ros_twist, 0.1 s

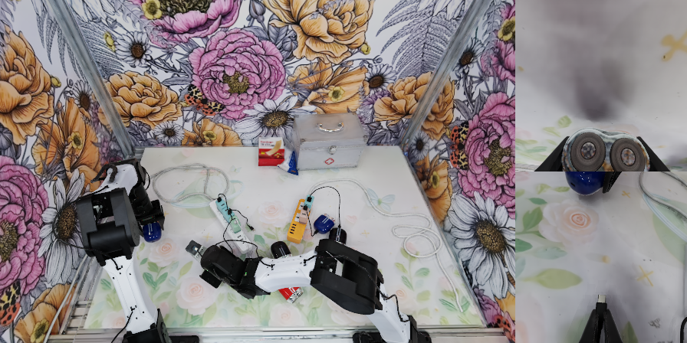R 236 205 36, 53 59 -61, 82 -54 19, 8. L 337 389 41, -23 -10 -97, 38 -92 0, 59. Camera -130 51 881, 65 -1 -76, -2 -100 0

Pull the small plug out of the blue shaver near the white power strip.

right_twist: {linear: {x: 0.000, y: -0.001, z: -0.023}, angular: {x: 0.03, y: 0.01, z: 0.02}}
right_gripper: {position: 0.000}
left_twist: {linear: {x: 0.000, y: 0.001, z: -0.027}, angular: {x: 0.00, y: 0.00, z: 0.00}}
left_gripper: {position: 0.018}
